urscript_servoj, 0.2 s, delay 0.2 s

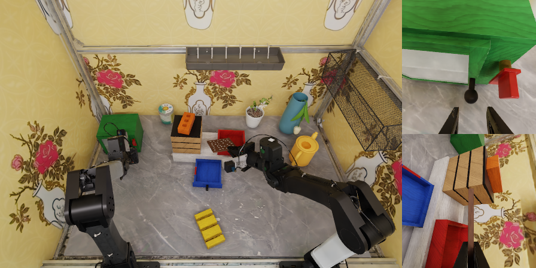R joints 25 92 48 23 -21 -81, 395 -54 180, 64 69 -34, 43 5 90, 6. L joints 10 103 53 8 2 0, 458 384 72, 73 11 -67, 16 -99 2, 31. Camera -130 61 894, 65 0 -76, 0 -100 0
servoj([0.4378, 1.6034, 0.8407, 0.3955, -0.3587, -1.4126]) # right
rq_move(239) # right
servoj([0.1752, 1.7984, 0.9299, 0.1372, 0.0266, 0.0048]) # left
rq_move(166) # left

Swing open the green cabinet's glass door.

servoj([0.3822, 1.7237, 0.9927, 0.3206, -0.1972, -1.3773]) # right
rq_move(255) # right
servoj([0.1772, 1.7831, 0.9342, 0.1450, 0.0193, 0.0031]) # left
rq_move(163) # left
